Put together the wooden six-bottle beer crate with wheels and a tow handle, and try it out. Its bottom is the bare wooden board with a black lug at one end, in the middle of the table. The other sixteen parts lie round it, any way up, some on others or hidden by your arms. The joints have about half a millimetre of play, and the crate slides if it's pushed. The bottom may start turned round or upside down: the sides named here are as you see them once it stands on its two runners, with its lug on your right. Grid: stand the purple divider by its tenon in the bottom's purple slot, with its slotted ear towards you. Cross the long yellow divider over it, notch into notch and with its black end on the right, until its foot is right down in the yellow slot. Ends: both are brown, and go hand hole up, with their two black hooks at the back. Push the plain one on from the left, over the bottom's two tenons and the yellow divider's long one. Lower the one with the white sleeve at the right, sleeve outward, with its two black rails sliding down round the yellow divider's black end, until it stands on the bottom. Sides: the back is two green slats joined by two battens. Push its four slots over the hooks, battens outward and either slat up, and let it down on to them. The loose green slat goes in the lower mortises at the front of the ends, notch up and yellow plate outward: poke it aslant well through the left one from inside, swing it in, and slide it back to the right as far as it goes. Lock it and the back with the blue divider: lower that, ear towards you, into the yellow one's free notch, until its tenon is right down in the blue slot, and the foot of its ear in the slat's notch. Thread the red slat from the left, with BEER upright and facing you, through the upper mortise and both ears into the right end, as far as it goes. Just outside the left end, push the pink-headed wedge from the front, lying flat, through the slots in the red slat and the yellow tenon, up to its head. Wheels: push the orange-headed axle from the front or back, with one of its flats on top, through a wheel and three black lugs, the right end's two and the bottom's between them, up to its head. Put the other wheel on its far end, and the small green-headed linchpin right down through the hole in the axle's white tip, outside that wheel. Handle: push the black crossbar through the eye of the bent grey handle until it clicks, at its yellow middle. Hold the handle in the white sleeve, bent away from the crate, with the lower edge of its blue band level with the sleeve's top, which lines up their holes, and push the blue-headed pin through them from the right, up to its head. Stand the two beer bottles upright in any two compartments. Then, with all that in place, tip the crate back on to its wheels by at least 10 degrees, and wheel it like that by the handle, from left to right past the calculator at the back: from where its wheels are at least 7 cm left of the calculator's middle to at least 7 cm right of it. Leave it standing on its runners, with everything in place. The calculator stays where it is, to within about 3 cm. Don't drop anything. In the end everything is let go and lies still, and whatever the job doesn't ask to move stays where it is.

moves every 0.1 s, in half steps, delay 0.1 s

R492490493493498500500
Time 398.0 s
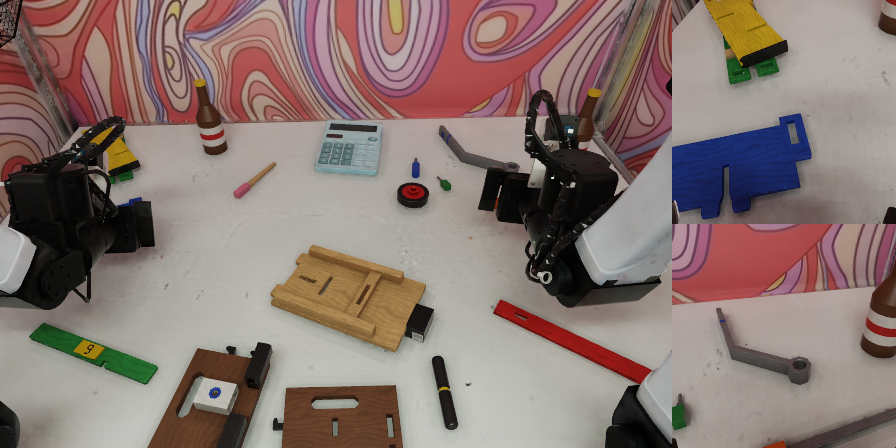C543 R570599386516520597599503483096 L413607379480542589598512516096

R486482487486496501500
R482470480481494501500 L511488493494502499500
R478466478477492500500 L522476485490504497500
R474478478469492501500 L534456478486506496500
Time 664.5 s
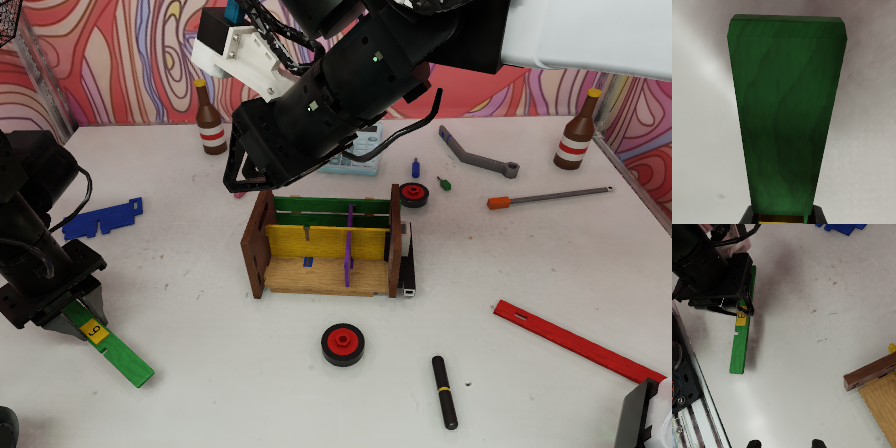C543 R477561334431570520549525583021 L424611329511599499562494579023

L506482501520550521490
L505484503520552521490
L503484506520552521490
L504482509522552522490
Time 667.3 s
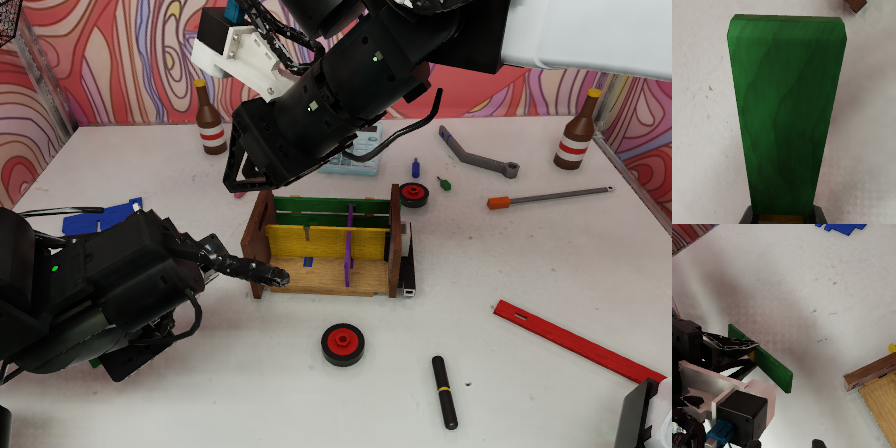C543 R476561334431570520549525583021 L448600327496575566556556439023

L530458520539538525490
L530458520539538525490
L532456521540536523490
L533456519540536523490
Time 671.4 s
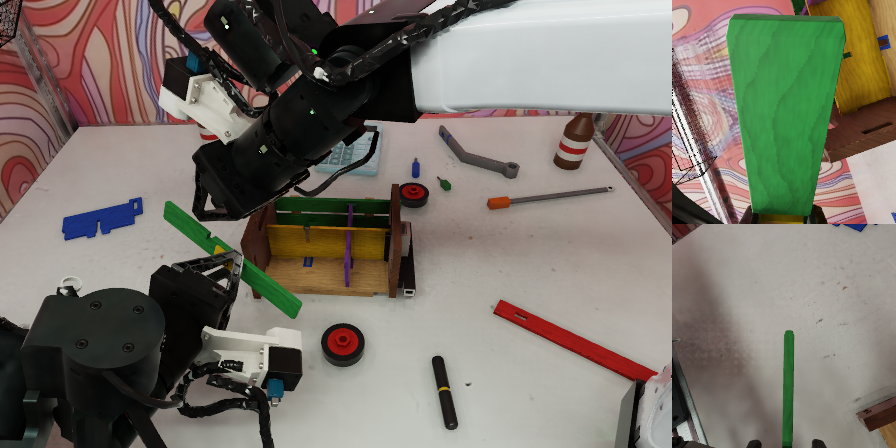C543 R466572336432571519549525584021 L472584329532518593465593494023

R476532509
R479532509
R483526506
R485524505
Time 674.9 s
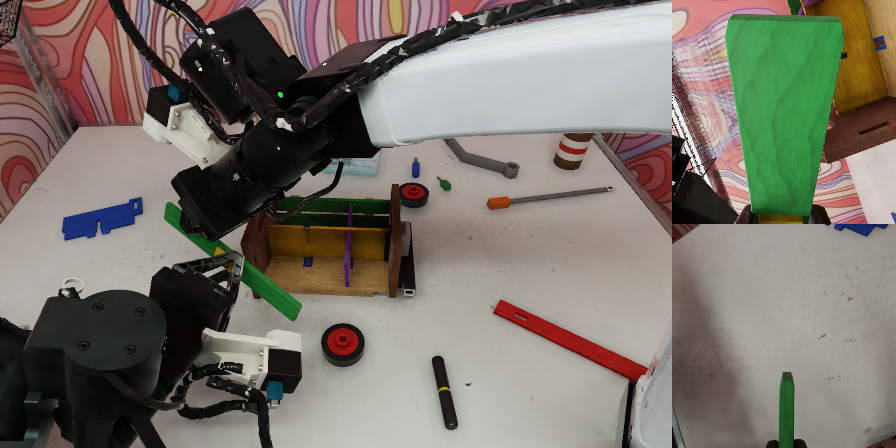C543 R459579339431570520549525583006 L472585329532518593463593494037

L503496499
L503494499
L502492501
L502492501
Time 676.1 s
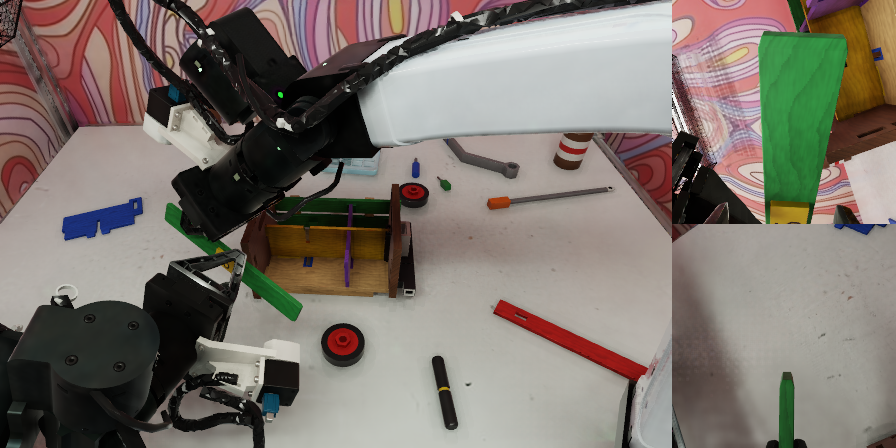C543 R459579339431570520549525583006 L473584326535519592466594494049

L475498476503492506500
L475500476503492506500
L472500477503492506500
L478506478503494506500
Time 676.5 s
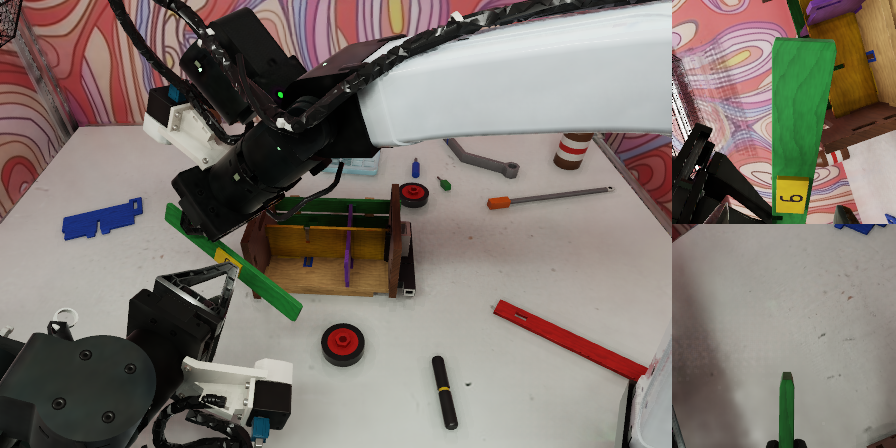C543 R459579339431570520549525583006 L472583320536519591466594494049

L483510481504498509500
R524490507497508498495 L489514482504500509500
R549482512492516498495 L494516483503504511500
R574474513489522496495 L500516479500506507500
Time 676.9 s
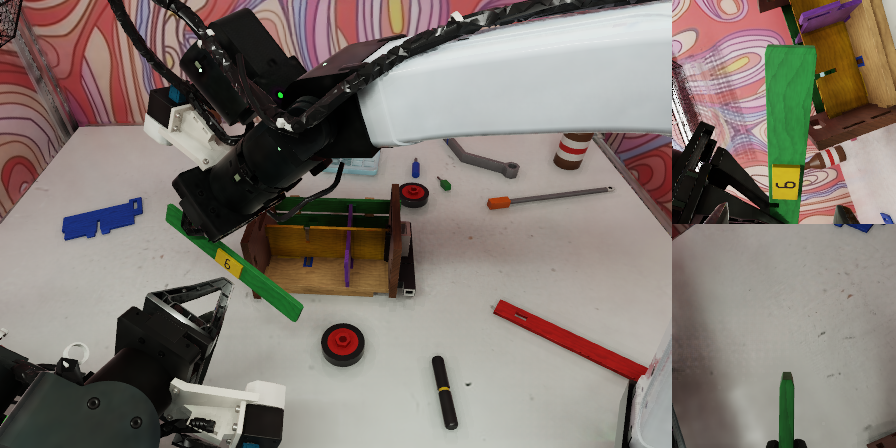C543 R460580339432571519550525583006 L472584316539521590464593494049

R592466512486528496495 L504516477499508506500
R588472507487526495495 L506516478499508506500
R591486499484526491495 L510524467495512504500
R595500495484526488495 L513532457490516501500
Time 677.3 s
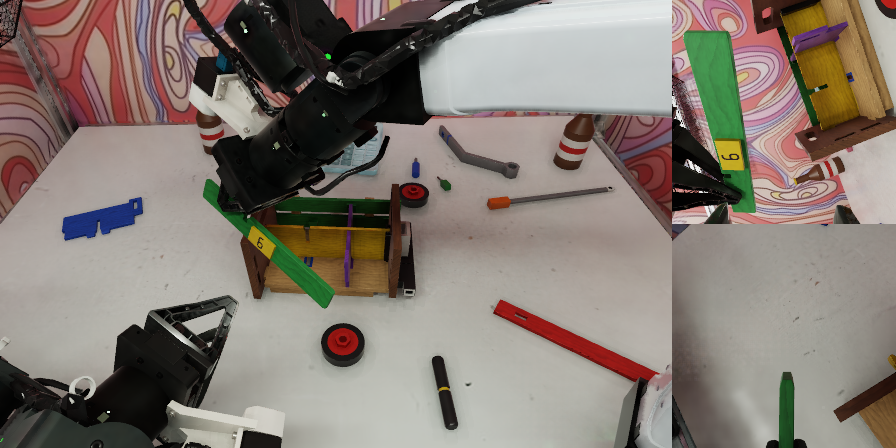C543 R471573341435572524560529575006 L473585312544523587463593494049

R604506493480528486495 L520538447486518501500
R580504493485520489495 L511530465490512501500
R579508491486518487495 L508530466486508496500
R585518485487518486495 L507534465482506492500
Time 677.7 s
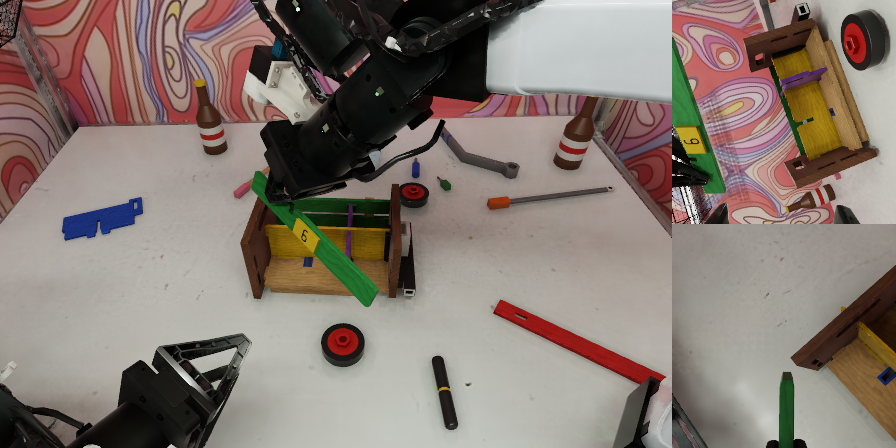C543 R483571341441576526569531565006 L477589304552528581464593491049

R601524482484520484495 L512540456477508491500
R580516486489516487495 L506532469482506494500
R565534487491504483495 L505530475479500488500
R559560486494492478495 L505530475475496483500
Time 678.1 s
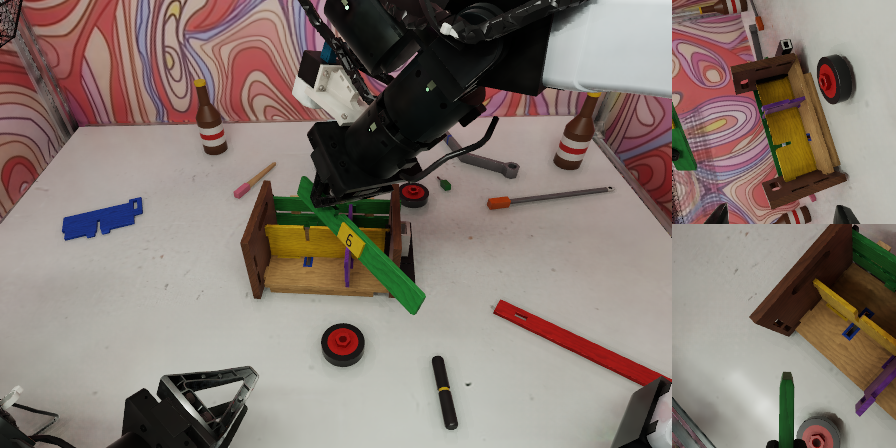C543 R495572340447580527576530558006 L479593298557533575468593483049

R555568486495488476495 L506530478476496486500
R526570487501474478495 L506530482473492482500
R495564493508460482495 L505528487469486477500
R470572499514452485495 L509528492468482472500
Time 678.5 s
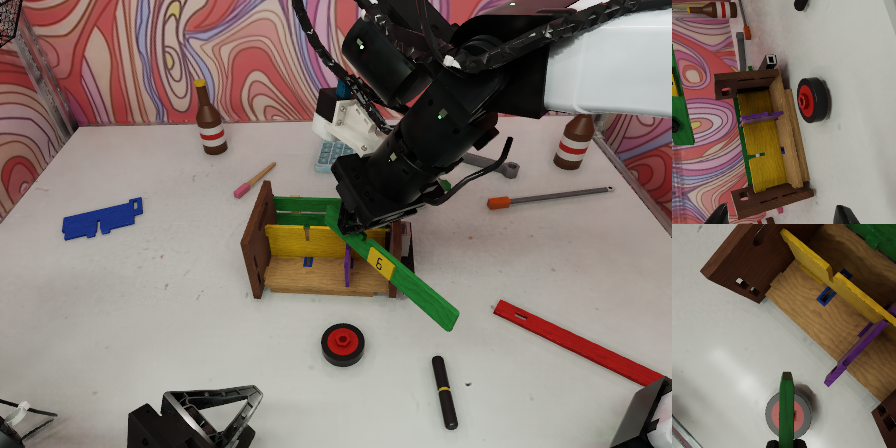C543 R502582338455586523576524561006 L480597295559538571478592469049

R456584504515448486495 L511526497465478468500
R447584499516444488495 L511522504466474466500
R441576498517442494495 L511520509467472465500
R442564496517446498495 L510518515467470465500
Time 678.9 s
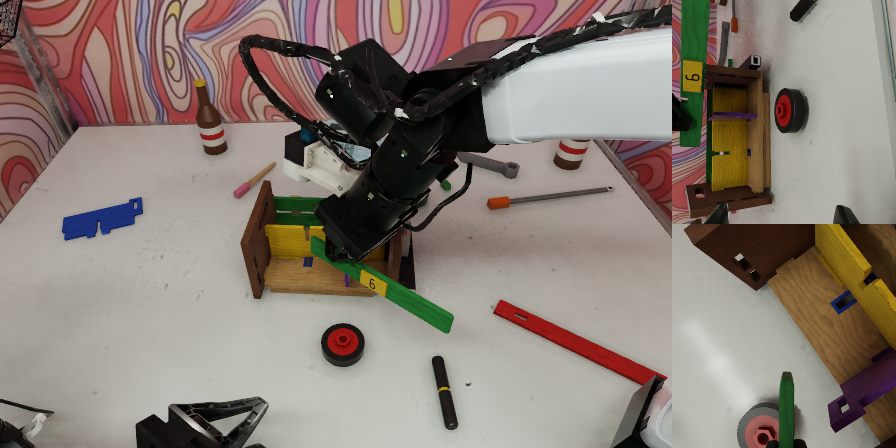C543 R497594339458589518562514577006 L482600293558541570495588452049

R447558495514452499495 L511518518468470463500
R456546493512460500495 L510516522470470464500
R462540490509466501495 L509514524473468463500
R469536489506470501495 L510514527474468464500
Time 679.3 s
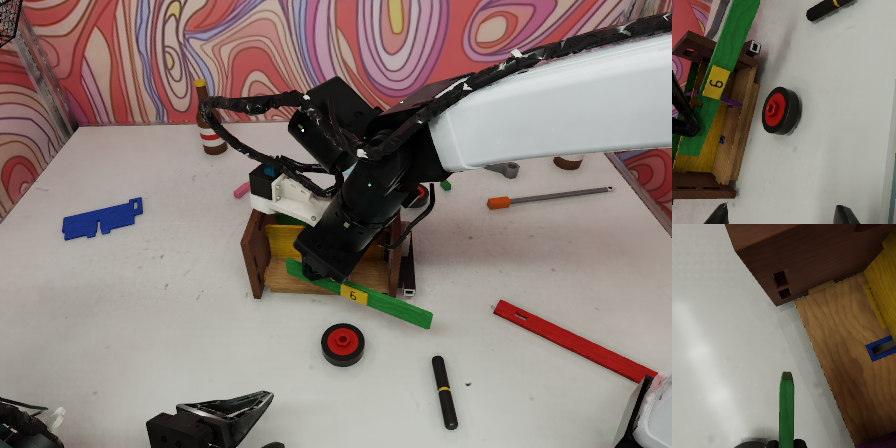C543 R490602340457589515545507589006 L484601296555543571519577439049

R473536487504472500495 L509514528474468464500
R477538484503474499495 L508510530475468463500
R479538481503476499495 L509508533477468464500
R479536481502478501495 L508508535477468464500
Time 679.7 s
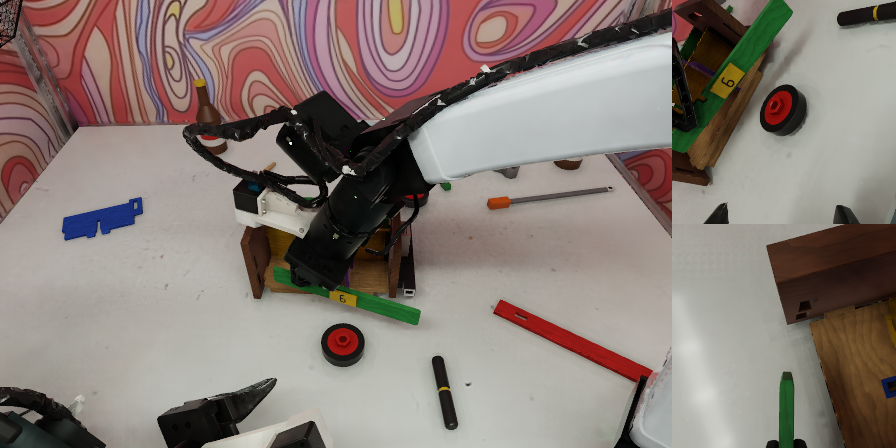C543 R486605340455588514536503593006 L486602300551543574542562434049

R481536482502478501495 L507510536479468465500
R480536483500478500495 L506508538480468463500
R481536482501478498495 L503508539483468462500
R485534486501482498495 L502506540483468462500
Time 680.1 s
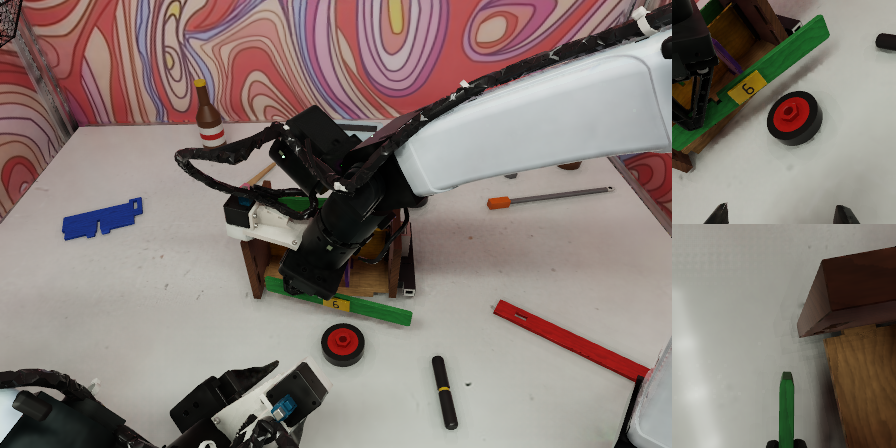C543 R484609340454588513529500596006 L487603306547542577564544437049

R487528495500484500495 L501506542483468462500
R493522508500488500495 L497506545484466463500
R497518512497490501495 L494508545486468464500
R498510511497492501495 L495508532492476474500
